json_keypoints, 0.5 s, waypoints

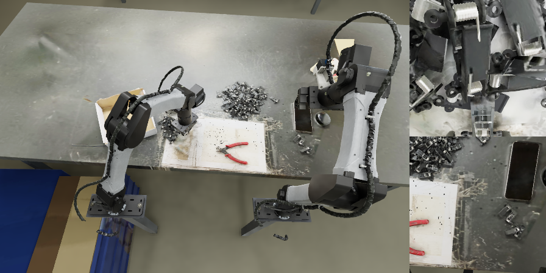R 276 -353 308, 45 2 -89, 2 -100 -1, 93. L 327 71 23, -1 1 -100, 77 -63 -1, 35. Camera -173 -4 872, 49 -1 -87, 2 -100 2
{"right": {"points": [222.2, -354.7, 415.8, 274.5, -296.2, 308.8, 277.0, -409.4, 308.0]}, "left": {"points": [327.9, 69.8, 143.3, 348.1, 53.3, 23.0, 305.9, 88.0, 23.5]}}

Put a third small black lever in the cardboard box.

{"right": {"points": [222.1, -354.7, 415.8, 274.4, -296.1, 308.9, 277.0, -409.3, 308.0]}, "left": {"points": [329.2, 69.8, 135.2, 350.3, 53.0, 15.1, 307.2, 86.9, 15.3]}}
